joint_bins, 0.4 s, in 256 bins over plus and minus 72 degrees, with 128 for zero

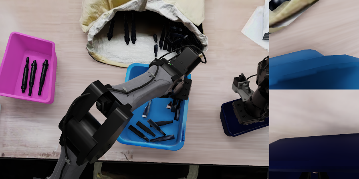R joints -8 111 75 -59 4 -28, 319 -280 27, -12 -4 -99, 35 -94 -1, 14. L joints -36 124 89 -36 5 -30, 382 -61 20, 21 -26 -94, -15 -96 23, 22. Camera 54 29 812, 37 6 -93, 16 -99 0

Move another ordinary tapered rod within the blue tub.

128 127 128 127 128 128 79 128 128 128 128 127 128 0
